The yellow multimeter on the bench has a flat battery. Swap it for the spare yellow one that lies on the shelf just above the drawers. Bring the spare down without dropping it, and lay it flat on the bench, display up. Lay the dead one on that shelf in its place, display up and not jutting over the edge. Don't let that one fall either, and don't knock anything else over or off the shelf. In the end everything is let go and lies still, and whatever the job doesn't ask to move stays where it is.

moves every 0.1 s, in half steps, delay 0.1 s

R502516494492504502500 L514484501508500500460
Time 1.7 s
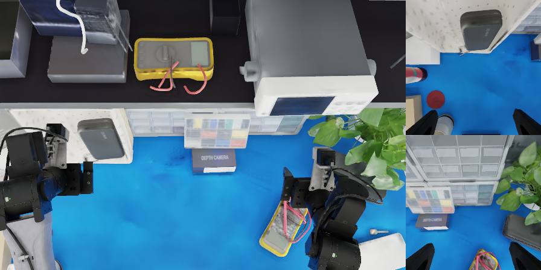C565 R569693319498553585600501502092 L433694313500588547600498503092

R502532490484510503500 L526466499514500501460
R507552482472516507500 L542444498524500501460
R507566478463520510500 L552420497534498502460
R507558478470518509500 L540420498536494504460
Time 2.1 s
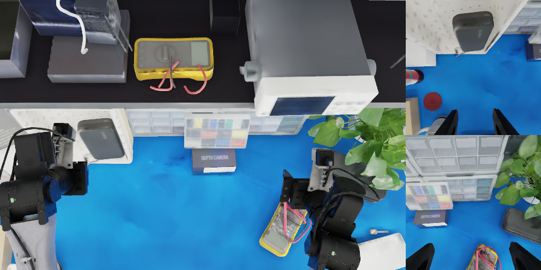C565 R570697317501560580600502498092 L438693314502587550600497500033

R507558476468520508500 L536414498538490502476
R509562474466522508500 L536414500538488502495
R507556474470520509500 L532420504534488502500
R507560472468522508500 L534414504538488502500
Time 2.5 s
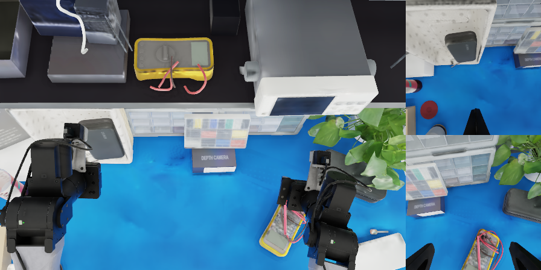C565 R570705316504571571599504491092 L445684313502580560600499498000

R507566470466524508500 L532408502542486500500
R505560472468522508500 L528414501540486500500
R507566470463522510500 L528408503542484498500
R508568468461524510500 L528404505544482498500
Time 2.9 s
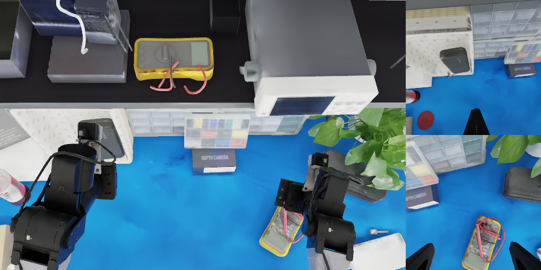C565 R571714313507582557598506480092 L455674313502570571600501496000

R505560470466520508500 L526412507540484498500
R504564466464522508500 L527418519540478498500
R504564464464522508500 L535424530538474498500
R502560466466520506500 L536432536534476498500
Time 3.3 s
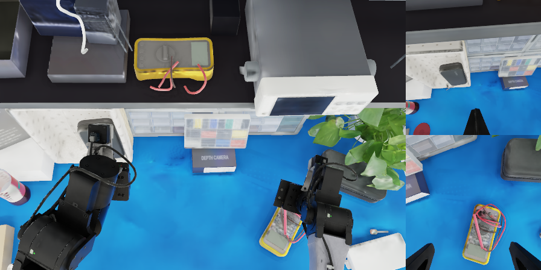C565 R572721311507589545596507471092 L462666313501560580600503497000

R502560464466520506500 L538436544536472496500
R504558464466520506500 L538440548536468496500
R504560464464520506500 L546436548538470496500
R504566462466520506500 L548436552538468494500
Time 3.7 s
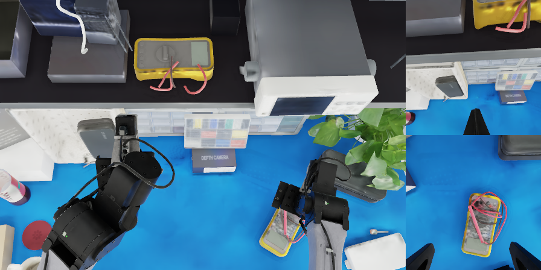C565 R573731308507596529592505461092 L474660319494549587600507503000

R504566462468520506500 L548436552536468494500
R502562462472518507500 L544438548536470494500
R503540472480514503500 L523448531528476493500
R505542476484512501500 L513456523526478493500
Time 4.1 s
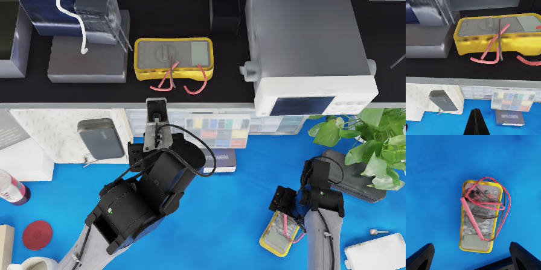C565 R573740304504599514589502455092 L485655328486538592599507512000

R507542480488512501500 L509456518524480493500
R507548480488512501500 L517456519522482493500
R507544482490510502500 L519464519520484495500
R507528488494508502500 L511472513516486495500
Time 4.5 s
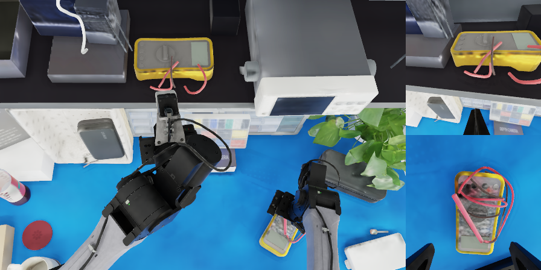C565 R573746302503600509588501452092 L488652331480531593598506519000

R506524490494508500500 L502478504512490495500
R504522490494508502500 L496476500510492494500
R503526486492508502500 L494478498510492492500
R503526486492508502500 L496480498510492494500
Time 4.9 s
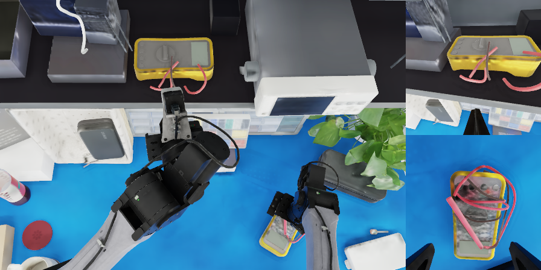C565 R573749302503600508587501451092 L489651332478528593598506521000

R503526486492508502500 L496484500508494494500
R503526486492506502500 L498486500506494496500
R503520486494506502500 L498490500504496496500
R503512488494506502500 L498496500
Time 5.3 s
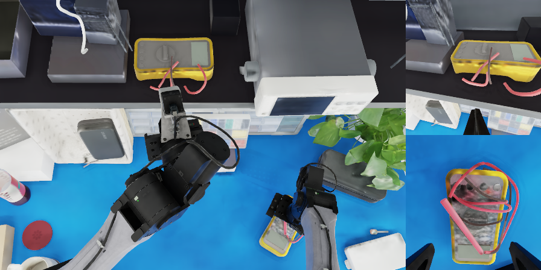C565 R573752301503600507587501450092 L489649332477526594597503523000

R503508488494506502500
R501506488494506502500
R501506488494504502500 L500504500
R501506488494504502500 L500504500
R501506488494504502500 L500504500
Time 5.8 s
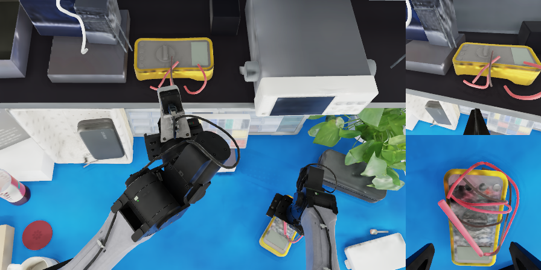C565 R573753301503600507586501449092 L489648332476525594597502524000

R498504490 L500504500
R498504492 L500504500
R498502494 L500504500
R498502494
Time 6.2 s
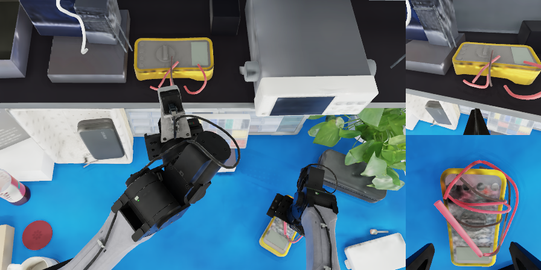C565 R574753301503600506585501448092 L489648332476525594597502524000

R498500496
R498500496
R498500496
R500500496
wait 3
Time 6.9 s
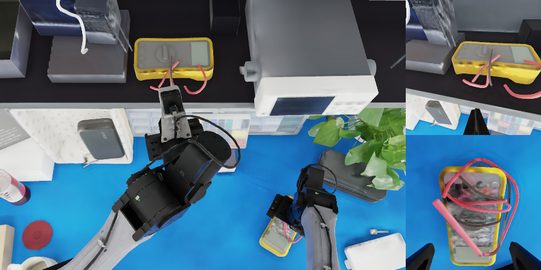C565 R573754300503600505585500448092 L489649332476525594597502524000

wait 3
R500508500 L495500514
R500516500 L491500528500498500500
R500530502 L486498549502496500500
R502538508 L483498567502494500500
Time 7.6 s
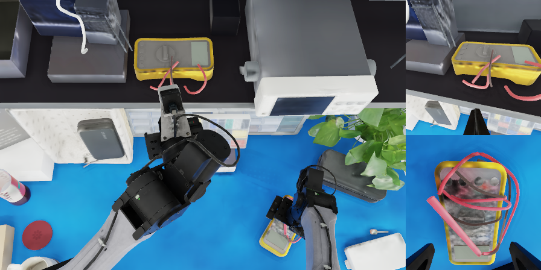C565 R573755299502600503585500447092 L488649334475525594597502525000

R503542514508498498500 L486500579502494502500
R505542518510498496500 L494504584
R507540522512498497500 L494500578502500502500
R507538526512498497500 L491494570
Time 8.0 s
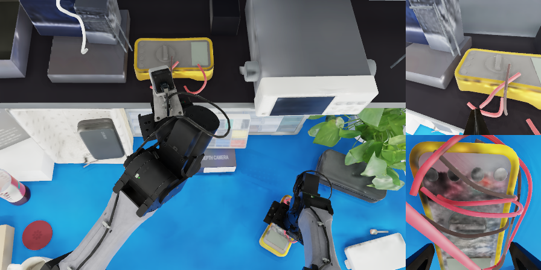C565 R573761297501600500585499447092 L484650343469525592595502531000

R507534526512498497500 L489490562
R507528526512498497500 L489492558
R507516526512498497500 L491494556
R507508524510498496500 L491496560502504500500
